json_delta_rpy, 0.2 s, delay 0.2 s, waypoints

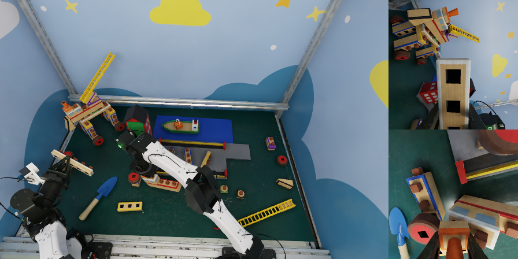R 283 114 90, 5 12 -99, -27 -95 -13, 30. L 258 375 217, 99 -13 4, -7 -25 97, 31. Camera -115 -76 901, 62 -1 -78, 3 -100 3

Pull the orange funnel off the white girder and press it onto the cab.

{"right": {"position": {"x": -5.4, "y": -18.2, "z": -23.5}, "rotation": {"roll": -5.3, "pitch": 5.2, "yaw": 0.0}, "grip": 0.00}, "left": {"position": {"x": 0.0, "y": 0.1, "z": 0.0}, "rotation": {"roll": -0.6, "pitch": 0.6, "yaw": -0.1}, "grip": 0.00}}
